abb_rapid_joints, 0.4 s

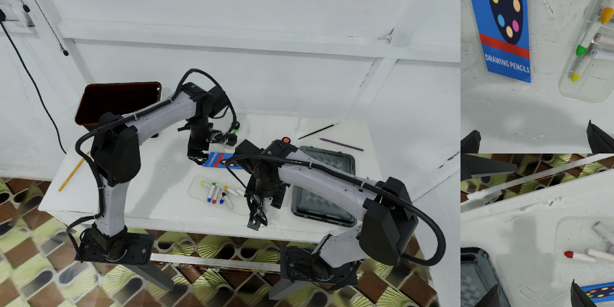R joints 52 84 64 -71 3 -112, 154 -125 119, 4 -2 -100, 27 96 -1, 60. L joints -36 118 104 -77 1 54, 318 84 113, -2 1 -100, -100 -1 2, 91. Camera -168 -43 850, 55 3 -84, 8 -100 1
T_ROB_R: MoveAbsJ [52.1,83.6,64.3,-70.9,2.8,-111.8], vmax, fine, tool0;
T_ROB_R: g_MoveTo 59.7;
T_ROB_L: MoveAbsJ [-35.6,117.6,103.6,-77.5,0.8,54.3], vmax, fine, tool0;
T_ROB_L: g_MoveTo 91.1;

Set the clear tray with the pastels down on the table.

T_ROB_R: MoveAbsJ [51.7,82.5,64.4,-71.1,2.6,-112.2], vmax, fine, tool0;
T_ROB_R: g_MoveTo 60.0;
T_ROB_L: MoveAbsJ [-35.6,115.0,102.8,-77.5,0.7,54.3], vmax, fine, tool0;
T_ROB_L: g_MoveTo 91.3;
